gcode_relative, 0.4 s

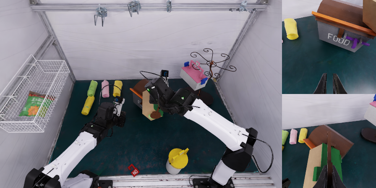R 347 -30 328, 82 4 -57, -4 -99 -12, 9. L 323 152 184, 72 -40 -56, -44 -90 8, 12. Camera -133 63 875, 65 -1 -76, -2 -100 0

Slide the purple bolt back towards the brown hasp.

T1 G91 G1 X19.8 Y-42.6 Z-0.6 A-5.0 B2.2 C0.1 S0.0
T2 G91 G1 X7.0 Y-37.4 Z-6.5 A0.3 B-2.7 C-6.7 S0.0
